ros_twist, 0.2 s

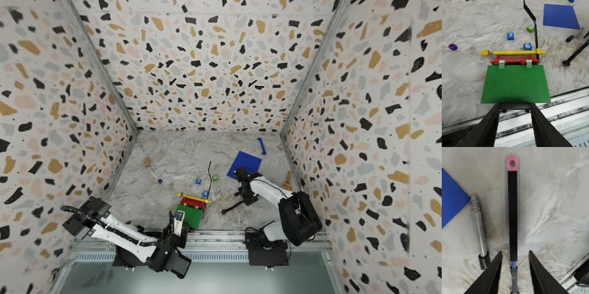R 196 -228 32, 6 -11 -99, -89 -45 -1, 41. L 50 95 90, 74 -19 -64, -24 -97 1, 47. Camera -133 -52 872, 64 -3 -76, 0 -100 4

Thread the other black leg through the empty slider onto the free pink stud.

right_twist: {linear: {x: -0.001, y: -0.002, z: 0.000}, angular: {x: 0.00, y: 0.00, z: 0.00}}
right_gripper: {position: 0.042}
left_twist: {linear: {x: 0.000, y: 0.000, z: 0.000}, angular: {x: 0.00, y: 0.00, z: 0.00}}
left_gripper: {position: 0.003}
